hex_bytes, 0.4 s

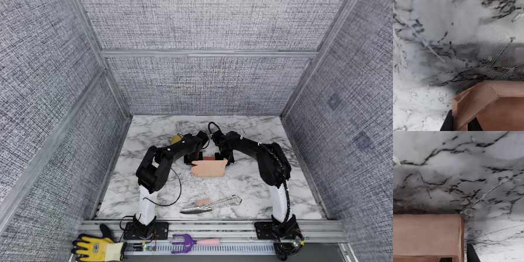R 149 866 448, -3 100 -7, 100 3 3, 15. L -20 850 455, -2 100 9, 100 2 2, 14. Camera 881, 0 77 64, 100 0 0

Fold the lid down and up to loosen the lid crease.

8058157D87EA80D815D4C7FC8387F88017EE800EF5
